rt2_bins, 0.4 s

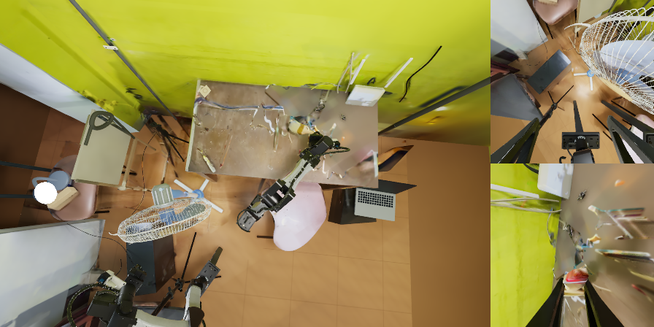R -22 -768 175, 19 -78 -60, -47 47 -75, 29. L 269 279 309, 44 1 -90, 3 -100 0, 93. Camera 73 -265 1254, 11 -14 -98, -80 -60 0

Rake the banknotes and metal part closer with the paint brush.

0 109 86 146 76 182 127 186 128 128 128 128 128 128 0
